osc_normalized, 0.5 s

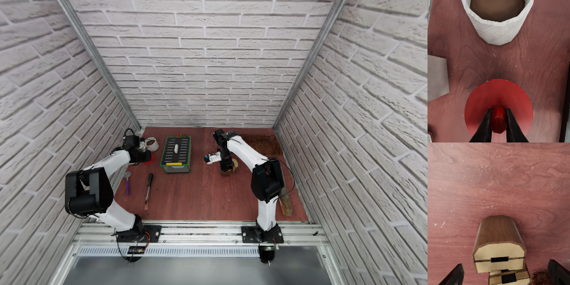R 349 -123 109, 4 2 -100, 99 16 4, 94. L 405 375 71, 45 7 -89, 17 -99 1, 17. Camera -52 -55 810, 62 -1 -78, 0 -100 1

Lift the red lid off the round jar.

[0.000, 0.000, 0.000, 0.000, 0.000, 0.000, -1.00, -0.001, -0.003, -0.178, -0.005, 0.002, 0.000, 0.76]
